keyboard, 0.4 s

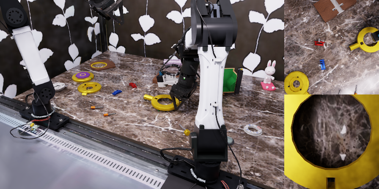R 142 497 836, -14 99 10, 53 -1 85, 54. L -104 195 932, 41 86 29, 57 1 -82, 94. Camera 527, -1 48 88, 100 1 0

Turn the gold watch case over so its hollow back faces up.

R> x34
